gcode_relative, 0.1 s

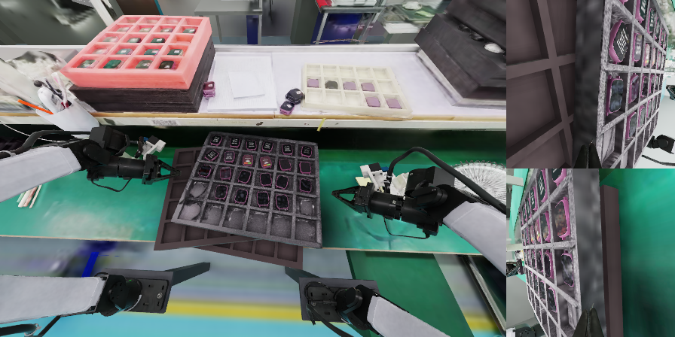R 279 -295 126, 44 67 -59, -15 -60 -79, 0. L 338 218 124, 21 -77 -60, -2 -61 79, 0. Camera 119 -53 567, 48 3 -88, 3 -100 -1

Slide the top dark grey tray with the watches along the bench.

T2 G91 G1 X0.0 Y0.0 Z0.0 A-0.2 B0.0 C-0.1 S0.0
